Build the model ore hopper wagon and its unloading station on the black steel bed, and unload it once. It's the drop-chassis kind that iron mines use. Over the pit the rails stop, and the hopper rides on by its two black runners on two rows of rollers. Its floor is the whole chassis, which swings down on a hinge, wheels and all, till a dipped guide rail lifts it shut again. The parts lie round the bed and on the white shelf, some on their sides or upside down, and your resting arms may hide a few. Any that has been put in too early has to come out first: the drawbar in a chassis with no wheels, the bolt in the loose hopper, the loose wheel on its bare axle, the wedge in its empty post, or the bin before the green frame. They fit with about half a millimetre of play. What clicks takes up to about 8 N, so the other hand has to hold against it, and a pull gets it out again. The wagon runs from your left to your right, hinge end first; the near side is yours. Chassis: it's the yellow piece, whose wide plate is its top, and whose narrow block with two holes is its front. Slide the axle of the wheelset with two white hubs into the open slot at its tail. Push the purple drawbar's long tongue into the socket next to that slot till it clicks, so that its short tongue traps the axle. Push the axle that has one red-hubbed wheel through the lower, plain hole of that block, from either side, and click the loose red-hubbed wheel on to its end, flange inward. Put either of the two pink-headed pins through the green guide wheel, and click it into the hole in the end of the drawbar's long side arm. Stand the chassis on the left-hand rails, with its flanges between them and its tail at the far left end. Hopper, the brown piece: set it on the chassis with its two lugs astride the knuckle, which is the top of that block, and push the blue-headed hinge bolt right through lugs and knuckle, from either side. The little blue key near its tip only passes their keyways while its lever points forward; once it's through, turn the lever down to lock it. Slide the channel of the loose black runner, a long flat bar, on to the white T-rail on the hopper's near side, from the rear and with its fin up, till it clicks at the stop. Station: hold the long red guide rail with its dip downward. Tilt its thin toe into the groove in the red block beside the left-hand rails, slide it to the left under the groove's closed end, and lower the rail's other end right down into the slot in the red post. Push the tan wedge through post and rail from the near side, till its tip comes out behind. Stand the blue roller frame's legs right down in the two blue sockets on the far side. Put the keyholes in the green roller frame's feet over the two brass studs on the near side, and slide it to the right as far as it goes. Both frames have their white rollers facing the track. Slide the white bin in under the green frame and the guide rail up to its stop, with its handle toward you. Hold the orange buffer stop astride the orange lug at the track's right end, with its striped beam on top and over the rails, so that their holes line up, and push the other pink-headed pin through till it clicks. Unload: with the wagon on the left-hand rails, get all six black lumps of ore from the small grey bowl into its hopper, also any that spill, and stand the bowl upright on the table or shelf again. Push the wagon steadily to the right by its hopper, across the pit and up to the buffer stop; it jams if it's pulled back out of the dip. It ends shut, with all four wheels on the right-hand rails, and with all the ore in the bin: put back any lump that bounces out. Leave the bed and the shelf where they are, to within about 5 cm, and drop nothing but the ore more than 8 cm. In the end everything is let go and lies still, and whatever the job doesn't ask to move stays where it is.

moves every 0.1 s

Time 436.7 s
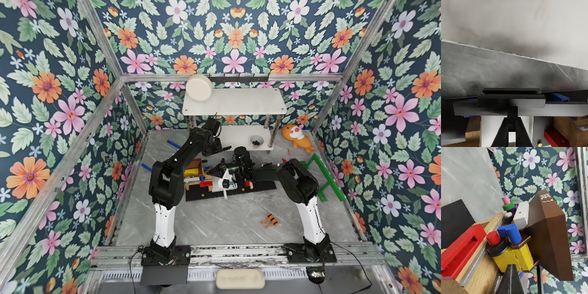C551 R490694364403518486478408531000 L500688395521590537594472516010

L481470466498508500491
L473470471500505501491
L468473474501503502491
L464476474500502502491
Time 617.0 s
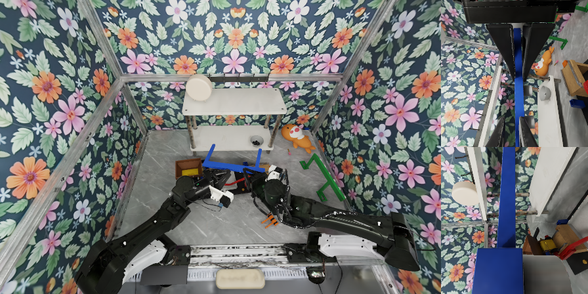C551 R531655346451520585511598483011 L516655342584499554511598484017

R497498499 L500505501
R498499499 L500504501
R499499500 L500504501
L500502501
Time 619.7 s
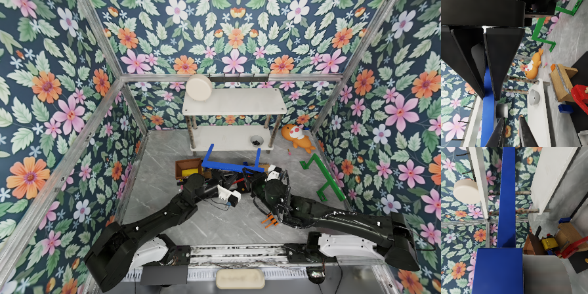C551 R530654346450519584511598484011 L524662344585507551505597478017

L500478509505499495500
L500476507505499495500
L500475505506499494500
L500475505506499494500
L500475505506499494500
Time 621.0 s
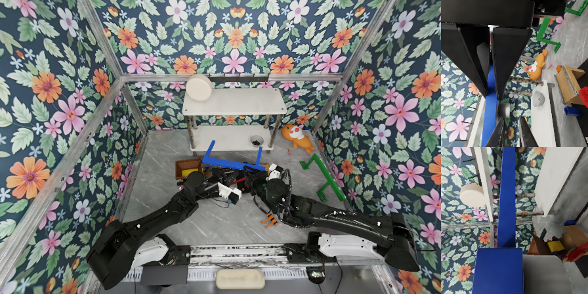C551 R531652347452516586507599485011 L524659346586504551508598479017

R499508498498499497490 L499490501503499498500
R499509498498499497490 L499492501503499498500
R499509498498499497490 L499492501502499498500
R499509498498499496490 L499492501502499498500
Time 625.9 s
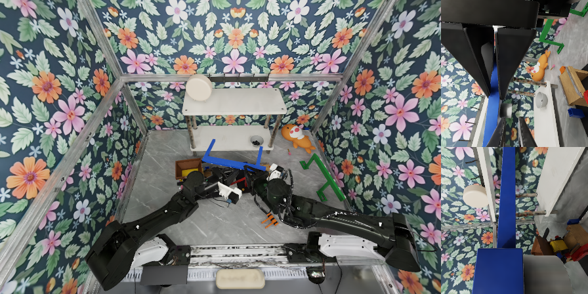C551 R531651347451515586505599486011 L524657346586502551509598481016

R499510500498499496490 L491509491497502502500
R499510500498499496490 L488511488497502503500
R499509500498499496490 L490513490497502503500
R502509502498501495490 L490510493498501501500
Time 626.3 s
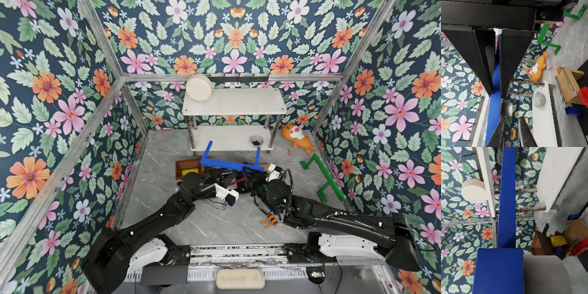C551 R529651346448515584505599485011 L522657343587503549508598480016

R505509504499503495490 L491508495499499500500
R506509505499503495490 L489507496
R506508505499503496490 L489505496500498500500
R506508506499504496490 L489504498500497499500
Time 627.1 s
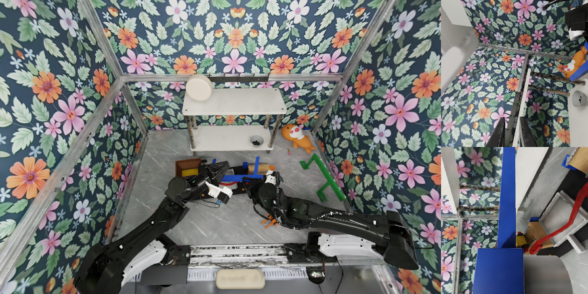C551 R531666343452535580528593477011 L514639342582479553524597503017

R497446510510505521490 L512570501477505515500
R496457509508504519490 L512571501477505515500
R496470506506502515490 L513571500477505515500
R495479504504501511490 L513571500477505516500
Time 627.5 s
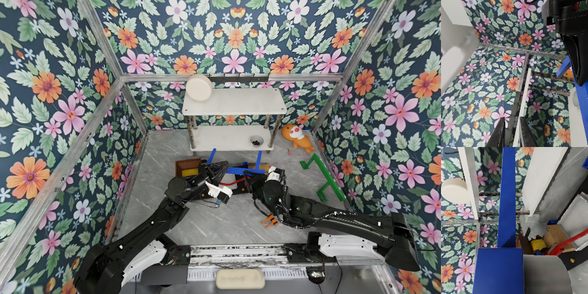C551 R531658346452525584517597481011 L514640342582479554523597502017

R495484502503500509490 L512570501477505515500
R495487501503499507490 L510566501478504515500
R496491501502499505490 L508554500482503512500
R497494500502499503490 L505537499486503509500
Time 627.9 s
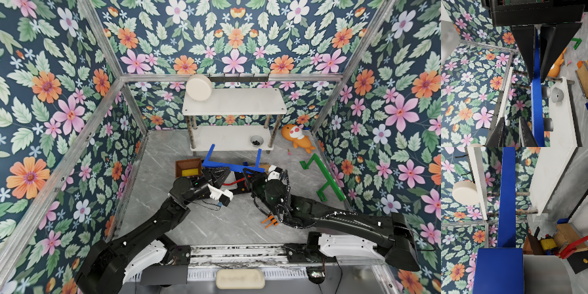C551 R531654346451520585510598483011 L516651342584492554516598491017

R498499500 L503526500489502507500
R498502500 L501520501491501505500
R499504499 L501515501494500504500
R499505499 L500509501496500503500
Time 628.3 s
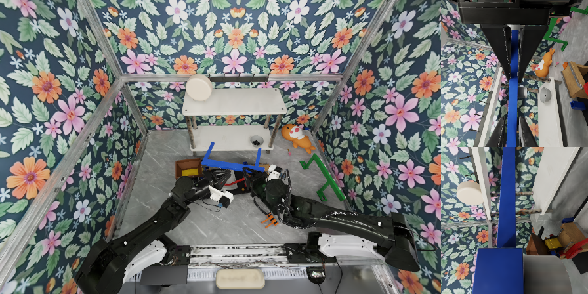C551 R530653346450518585508598484011 L516656342585499552511598484017

R499506499 L500506501
R499505499 L499502501
R499505499
R499505499 L500497500
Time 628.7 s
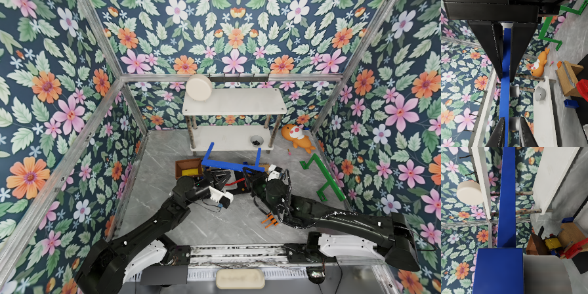C551 R530653346450518585508598484011 L516658342585502552510598481017

R500505499 L500496500
R500505500 L500496500
R500505500 L500496500
R500505500 L500496500
R501504500 L500496500
R501504500 L500496500
R501504500 L500496500
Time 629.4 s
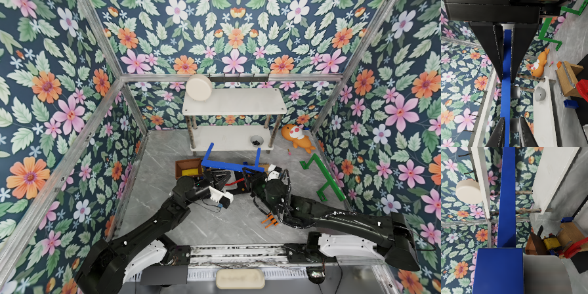C551 R530653346450518584509598484011 L516658342585502552510598481017

R501504500 L500496500
R501502500 L500496500
L500496500
L500496500
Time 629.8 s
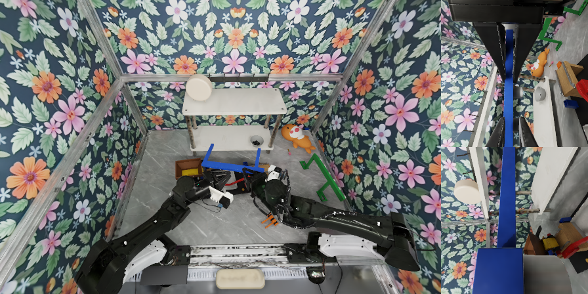C551 R530654346450519584510598484011 L516658342585502552510598481017

L500496500
L500496500
L500497500
L500497500
L500497500
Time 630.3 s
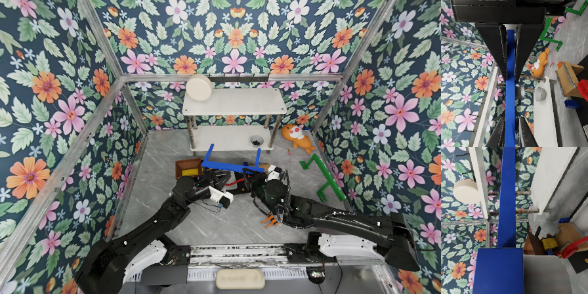C551 R530654346450519584510598484011 L516657342585501552510598482017

L500498500
L500498500
hold
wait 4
L501497503502501499509
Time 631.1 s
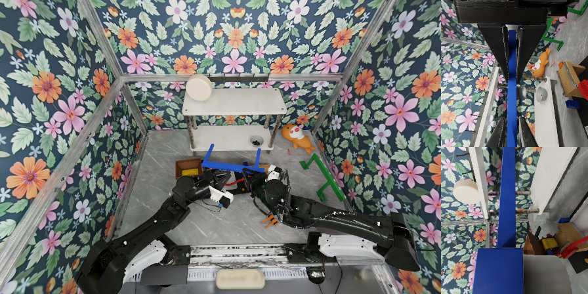C551 R530654346450519584510598484011 L516657342585501552510598482019

L502494505504503497509
L505498507502502499505
L507505507
L509505506
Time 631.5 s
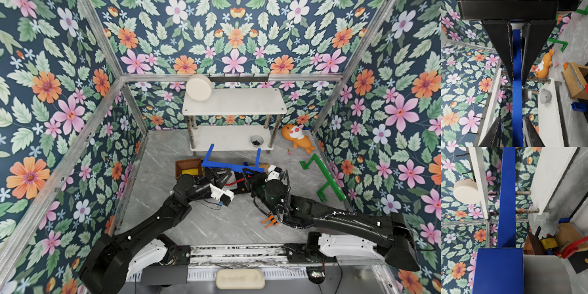C551 R530654346450519584510598484011 L517656344586498551511598485025

L510504506
L507503505
L506502505
L506503505
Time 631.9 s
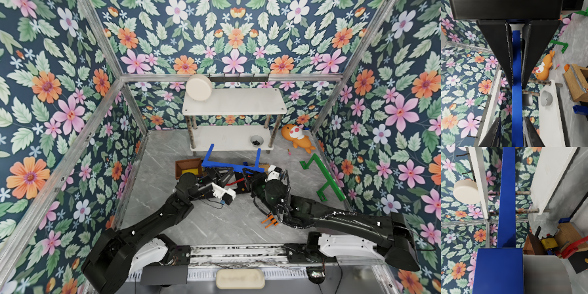C551 R530654346450519584510598484011 L519656345587498550511598485025

L506504505
L507505506
L507505507
L506505507
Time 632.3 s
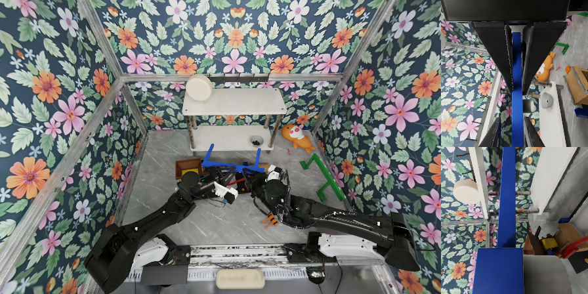C551 R530654346450519584510598484011 L522656346587498549511598485025

L503505505
L501505504
L501504503
L501504503
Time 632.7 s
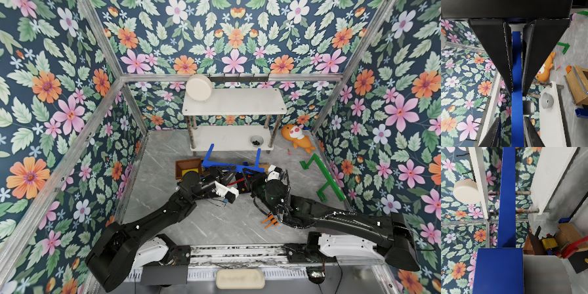C551 R530654346450519584510598484011 L522656346587498550511598485025

L501505503
L500505503
L500504502
L500502501
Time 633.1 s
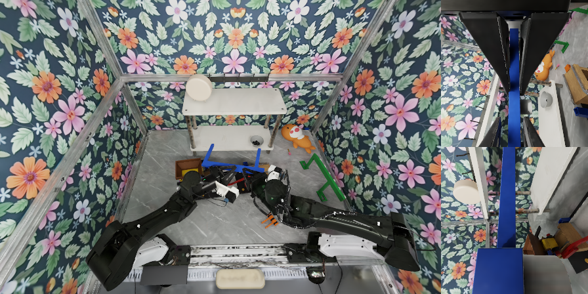C551 R530654346450519584510598484011 L522656347586498551511598484025

hold
hold
hold
L500501499499500501474
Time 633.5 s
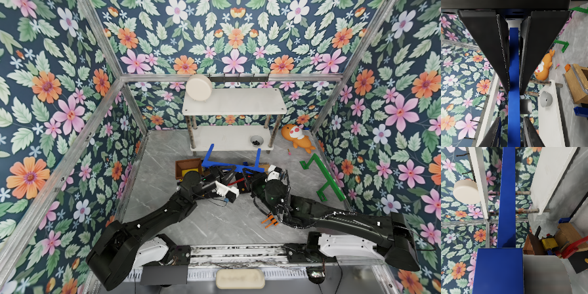C551 R530654346450519584510598484011 L522657347586499551511598484018

L500501499499500501474
L500500499499500500490
L500500500499500500489
L500500500499500500489
hold
R502503500499501498522
R503505501499502497522
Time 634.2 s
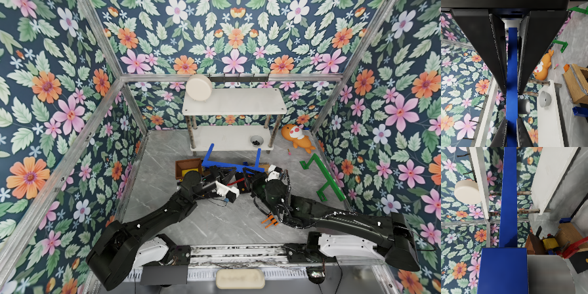C551 R530654346450519585510598484023 L522657347586500551510598483011

R511507495498504495518
R516509489497505493500 L499495499
R520511487497506493500 L499493499502500498490
R514504481498502496500 L500493498502501498490
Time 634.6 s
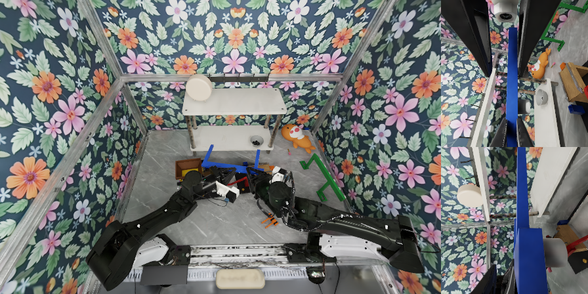C551 R534652343453519586510598484032 L522658347586502552509598481011

R506498475500497500500 L500494499
R502501480500497500500 L499495499
R501506489 L499497500
R500517498498501496500 L500497499
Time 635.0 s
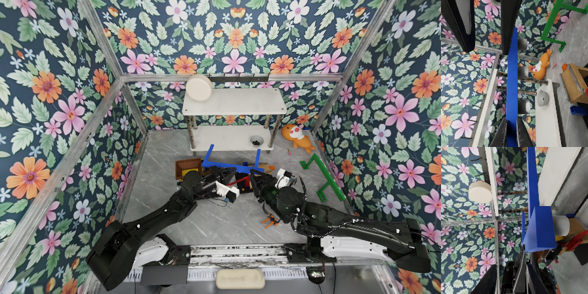C551 R536647338450515585505599486032 L522658347586501551510598482011

R498520499497500494500 L500497499
R498521499497500494500 L500497499
R498521499497500494500 L500497499
R498520499497500494500 L500497499
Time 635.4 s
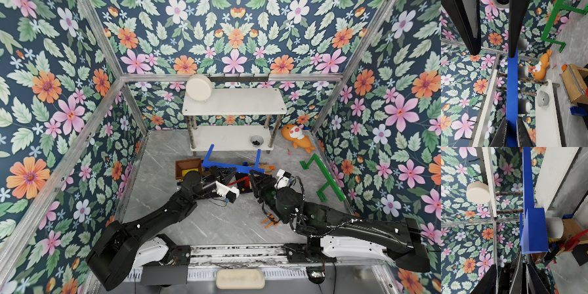C551 R535649338450517585507599485032 L522657347586500551510598482011

R499515498498500495500 L500498499
R500507499
R501503499
hold
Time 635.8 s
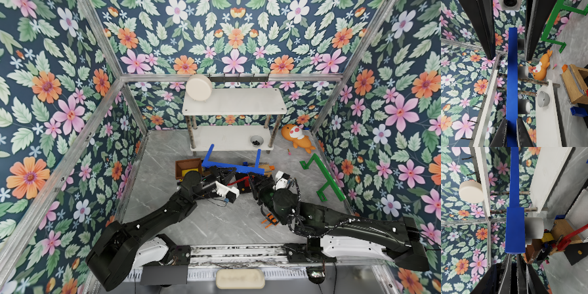C551 R535652338451519585510598484032 L522657347586500551510598482011

hold
hold
hold
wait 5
R496493498499496495500
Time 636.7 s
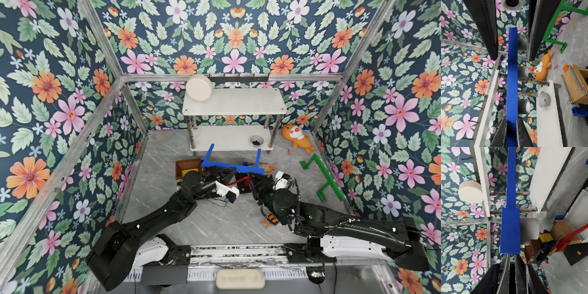C551 R535652338451520585511598483032 L522657347586500551511598483011

R492486495498494490500
R489474491497490485500 L501509499497500502490
R487464488497487482500 L501517499493501504490
R491462486498485481500 L505521510485501507490
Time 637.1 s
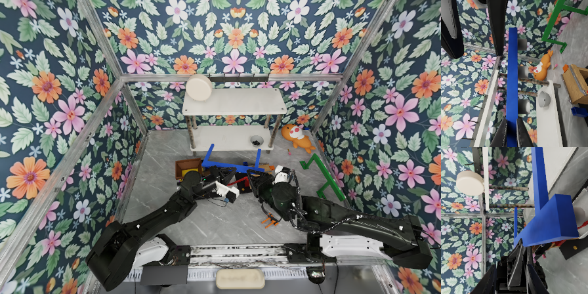C551 R533643336448527581522596483032 L522657347586501550510598482011

R495465486499484480500 L509524521478500509490
R503470492502485478500 L513522529472500510490
R510472499505487478500 L512524533469499510490
R520482509508491478500 L510529530467499511490
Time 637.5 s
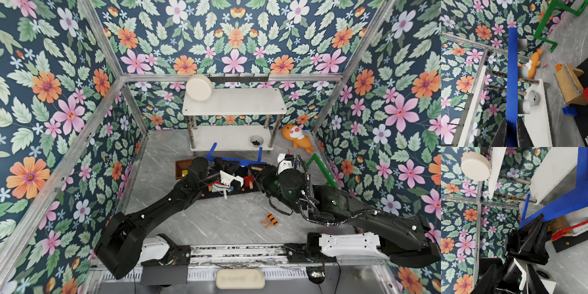C551 R534631335444534576539591489032 L526657356586514549504594465011

R527489516510494479500 L509533526465499511490
R532500518509495478500 L507533523465498510490
R535501517509495478500 L506531522466498509490
R537504514508494478500 L504529520468498508490
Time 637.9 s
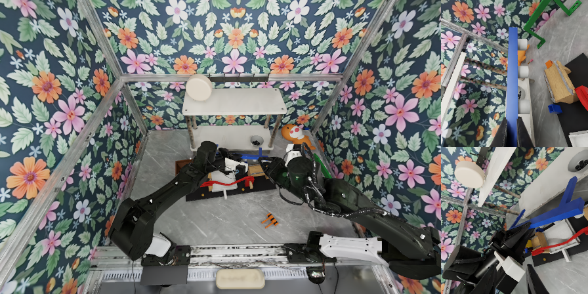C551 R545632342452539578558581495032 L530659365583532546500582443011

R537509511507494477500 L503528519468497508490
R524510505505494482500 L500526510474498506490
R523514503503493481500 L499526508474498506490
R526516504503494479500 L499526509473498506490
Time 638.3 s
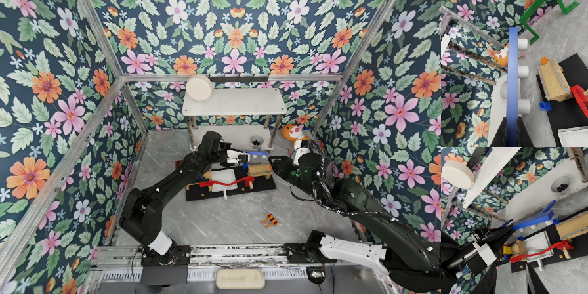C551 R555636345458544580572569500032 L531661371580543541499570429011

R523513504502495483500 L500523508477498505490
R526513502502495482500 L498524508476498505490
R528514501501493481500 L496526506473498506490
R524512501501494485500 L497523504476498505490
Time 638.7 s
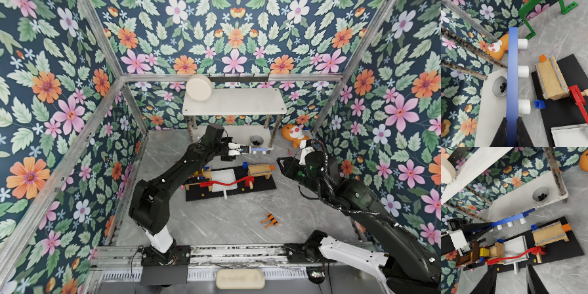C551 R565641348467550580584555500032 L531661377578550537500560420011

R526514498500494483500 L496524504475497505490
R526516495500492482500 L495527501472497505490
R521514496500493485500 L497525500475498504490
R525516494499493484500 L495526502475497504490
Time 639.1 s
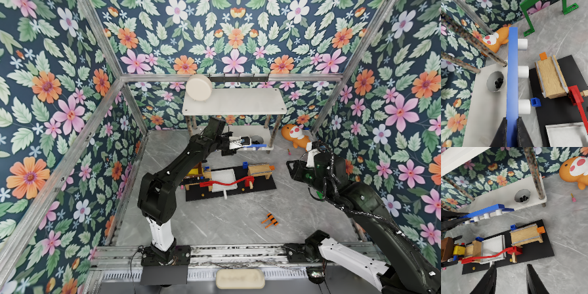C551 R575645347474555579591541502032 L531662382576557533502548412011

R526517492499491482500 L493527500473497505490
R522514493499492485500 L495523499476497504490
R523516491498491483500 L494523499477497503490
R523515488499488482500 L493524498476497503490
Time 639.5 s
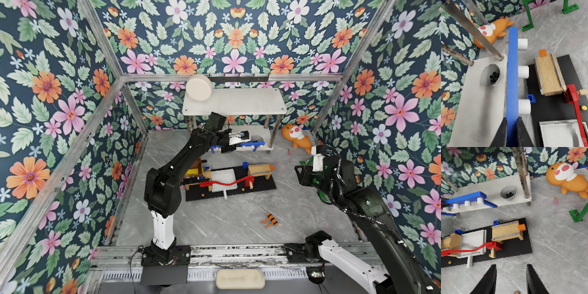C551 R585650345481560578597525505032 L530664385573562528505536407011

R530513495502493485500 L494523499475497503490
R534507501506498488500 L493524499474496503490
R521499519509500496500 L491527494473496504490
R508491535513500502500 L491527490473497504490
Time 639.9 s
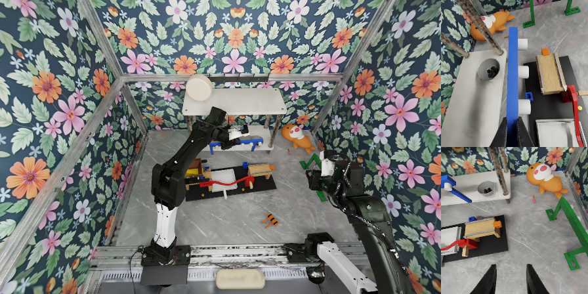C551 R597656345492561579599514500032 L529664390572566524509525404011

R499485546515501506500 L492527487475497504490
R490487551514501511500 L491527486474497503490
R484489552513502515500 L491527487474497503490
R483488542511502516500 L492525488476497503490
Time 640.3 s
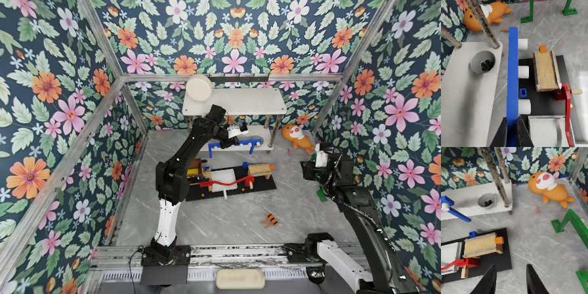C551 R595659358490557582598520498032 L528666391570569519513514402011

R479489540511501517500 L494522496481497501490
R477490540510501518500 L496520503485498500490
R479490534510500516500 L498517504488498499490
R477494534509500517500 L497526499488499500490
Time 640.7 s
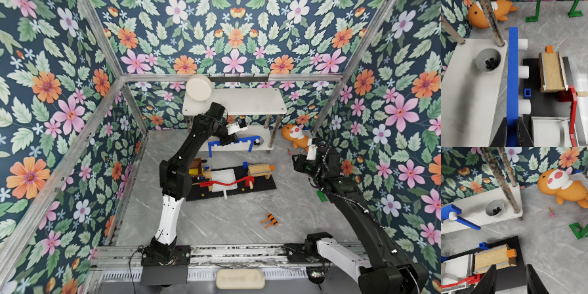C551 R590662368485554583594533496032 L528667396570569519516511402011

R475496534509500518500 L496535491486499501490
R477493530508499516500 L498536489486500501490
R475499529506499516500 L497531488486500501490
R473501528506499517500 L498520489489501500490
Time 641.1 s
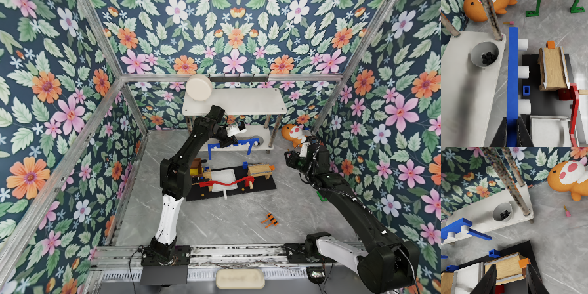C551 R583667376479551583590544496032 L527672396569570518517508402011

R476500523506499515500 L498517489490501500490
R477504521504499514500 L498518488489501500490
R478502520504499514500 L497518488489501500490
R474504521504498515500 L497518487489501500490
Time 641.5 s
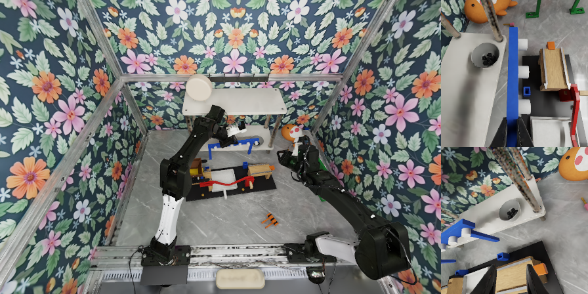C551 R577673380474551582585553494032 L527672396570570517516508402011

R472508520504498516500 L497518488489500500490
R472508518504498516500 L498514490491500501490
R473506517504498516500 L499508493494500501490
R475503515504498514500 L500504496497500500490
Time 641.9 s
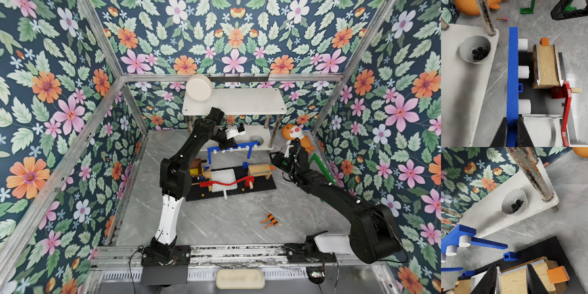C551 R570681384469551580579561492032 L527675393570571512516500401011

R477502513504498513500 L500503499
R477500511505496512500 L500503500
R477500509506495511500 L500503501
R478499506506493509500 L500502501
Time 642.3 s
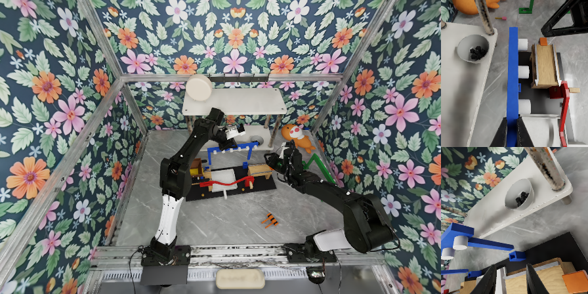C551 R565686385464549579574567493032 L527675393570571511516499401011

R479498503506492507500
R482494502506493506500
R486494501506494505500
R490495500504495503500
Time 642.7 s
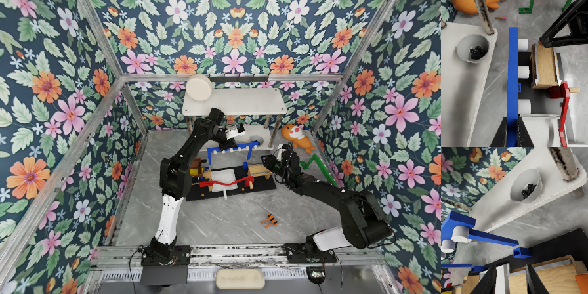C551 R561688384459547578572569497032 L527675393570571511516499401011

R493497499503496502500
R494498498502496501500
R494500497502496501500
R494500497502496501500
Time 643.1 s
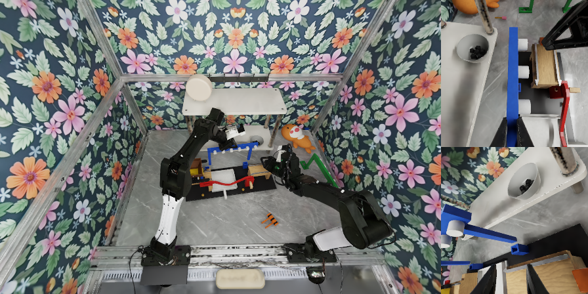C551 R561690383459548577573569496032 L527676393570571511516499401011

R494496499503496501500
R494493501504496501500
R494491503504496502500
R494491503504496502500
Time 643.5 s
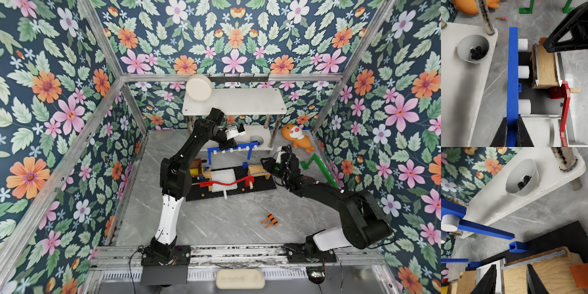C551 R561691382458549577573568496032 L527675393570571511516499401011

R494491503504497502500
R495491503504497502500
R496491503504498501500
R497493502503498501500
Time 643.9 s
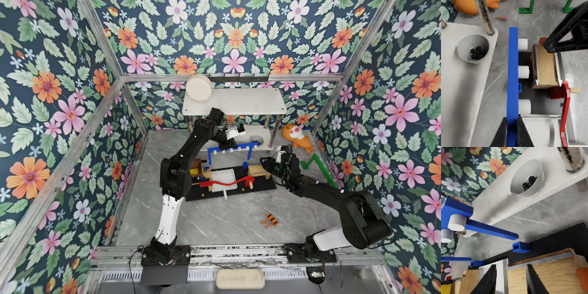C551 R560690383456547577572569499032 L527675393570571511516499401011

R498495502
R499497502
R500498501
hold
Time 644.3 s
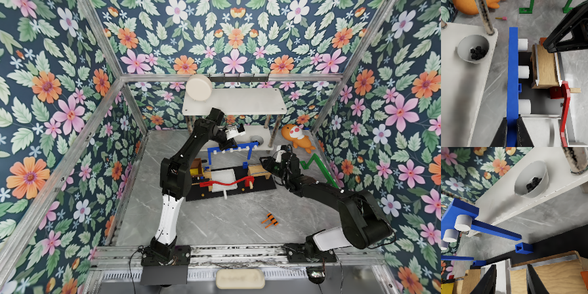C551 R560689383455545577572570501032 L527675393570571511516499401011

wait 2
L498502498
L495503497
L494502495500501501490
L493494494
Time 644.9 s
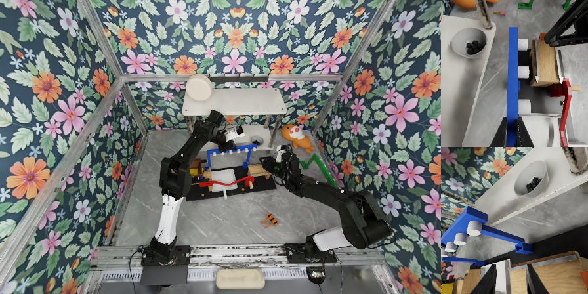C551 R560689383455545577572570501032 L526679393570571509517497401011

L493492492
L491493490
L490495489
L489496489
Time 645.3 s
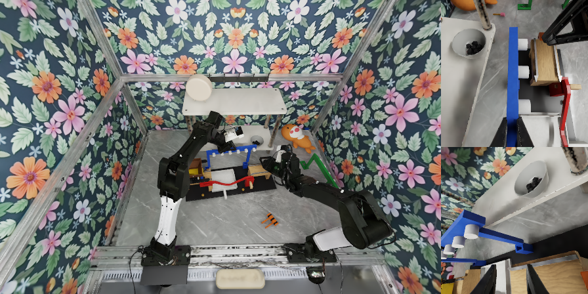C551 R560689383455545577572570501032 L525679391570570511516499401011

L490496491
L491496492
L492496493
L493496493
L493496493
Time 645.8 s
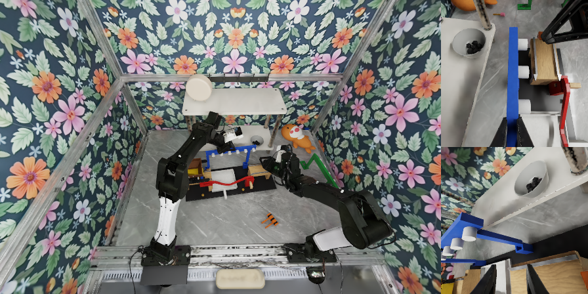C551 R560689383455545577572570501032 L524679391570570511516500401011

L493497493
L493497494
L495496495
L498495496
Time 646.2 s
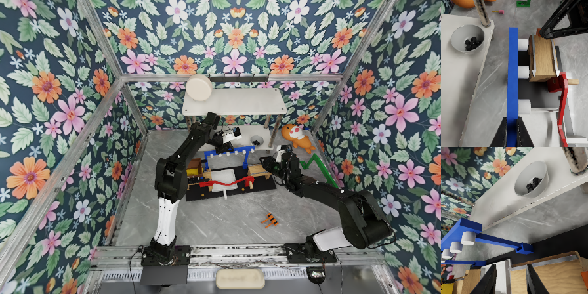C551 R560689383455545577572570501032 L523679390570571510516498401011

L500495497
L501495499
L501495499
L501496500
